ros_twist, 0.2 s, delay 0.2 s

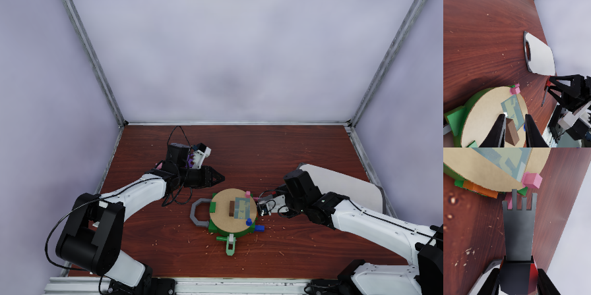R 279 -133 110, 61 25 -75, 70 27 66, 35. L 319 74 154, 29 -80 -52, -33 -59 73, 23. Camera -155 47 862, 66 2 -75, 1 -100 -2

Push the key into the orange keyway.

right_twist: {linear: {x: -0.035, y: 0.048, z: -0.013}, angular: {x: 0.04, y: -0.06, z: 0.19}}
right_gripper: {position: 0.000}
left_twist: {linear: {x: -0.096, y: -0.087, z: 0.013}, angular: {x: 0.09, y: -0.19, z: -0.69}}
left_gripper: {position: 0.021}
